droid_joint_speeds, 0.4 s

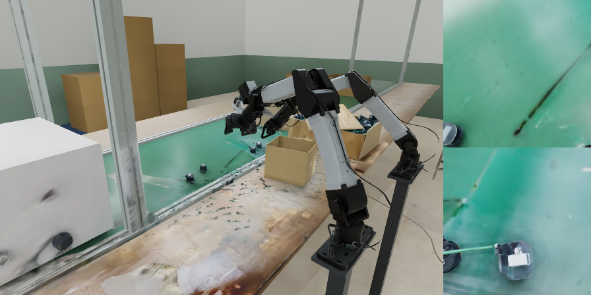R joints 16 136 112 -29 0 0, 581 -144 76, 57 17 -80, 28 -96 0, 76. L joints -20 121 100 -25 -5 11, 546 129 155, 68 -15 -71, -41 -89 -20, 75. Camera -184 967 513, 65 -67 -36, -72 -69 0

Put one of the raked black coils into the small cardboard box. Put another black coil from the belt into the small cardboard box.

[0.00, 0.00, -0.01, 0.01, 0.00, 0.00, 0.20, 0.36, 0.49, 0.59, -0.38, 0.10, -0.27, 0.20]
